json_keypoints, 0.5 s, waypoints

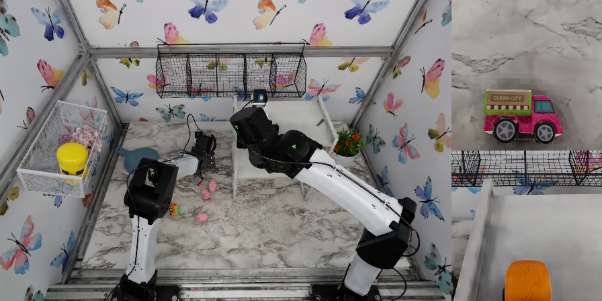R 367 -19 385, 91 -1 -40, -2 -100 0, 25. L 510 163 34, 64 4 -77, 6 -100 -1, 68. Camera -126 68 872, 63 -1 -77, -1 -100 1
{"right": {"points": [257.0, -17.7, 433.6, 367.0, 3.2, 385.0, 366.3, -42.2, 385.0]}, "left": {"points": [432.9, 157.6, 125.7, 512.4, 118.9, 33.5, 507.4, 206.5, 34.2]}}

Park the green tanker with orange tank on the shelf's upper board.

{"right": {"points": [267.8, -14.8, 415.5, 376.6, 6.5, 365.3, 376.9, -34.2, 365.1]}, "left": {"points": [446.9, 162.5, 113.2, 526.6, 121.4, 22.1, 523.0, 209.5, 21.9]}}
